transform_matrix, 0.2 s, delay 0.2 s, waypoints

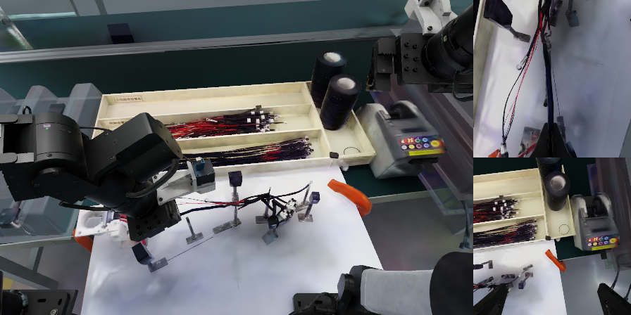R 275 -359 318, 49 -1 -87, -3 -100 0, 95. L 136 5 139, 13 -33 -93, -93 -36 0, 4. Camera -69 -106 596, 59 0 -81, 0 -100 0
right matrix: 0.870 -0.028 0.492 0.275 -0.024 -1.000 -0.014 -0.359 0.492 0.000 -0.871 0.318; gripper: 0.095
left matrix: 0.333 -0.934 0.128 0.136 -0.873 -0.357 -0.333 0.005 0.357 -0.001 -0.934 0.139; gripper: 0.004

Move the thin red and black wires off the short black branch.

left matrix: 0.260 -0.961 0.100 0.156 -0.897 -0.278 -0.343 0.020 0.357 -0.001 -0.934 0.109; gripper: 0.000
